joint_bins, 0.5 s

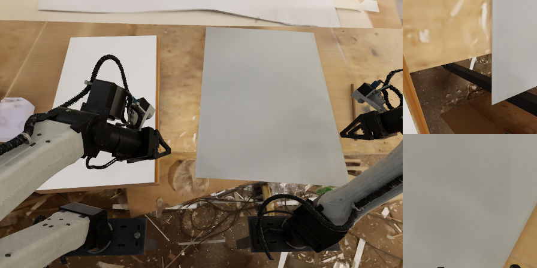R joints -51 119 85 -76 -25 -69, 247 -422 60, 12 51 -85, 26 -84 -47, 44. L joints -14 65 32 -39 31 -16, 189 94 82, 14 -56 -82, -10 -83 55, 45. Camera -41 4 618, 46 -3 -89, -2 -100 2

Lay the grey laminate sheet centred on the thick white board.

84 141 134 112 127 121 118 98 140 103 185 120 84 120
